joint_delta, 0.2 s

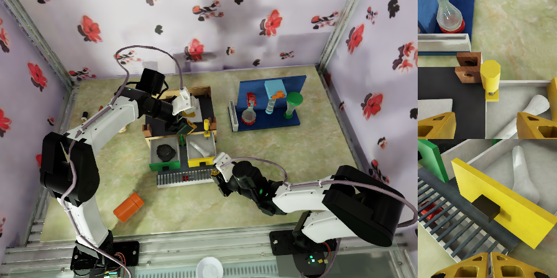R joints 51 79 16 34 5 2, 227 -49 59, 61 62 -50, 71 -70 0, 0. L joints -25 109 90 -41 43 52, 369 15 165, 6 -77 -64, -100 -5 -2, 43. Camera -117 -19 841, 52 -2 -85, -7 -100 -2

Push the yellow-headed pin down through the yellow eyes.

R486579482633509502500 L490513507502499485501
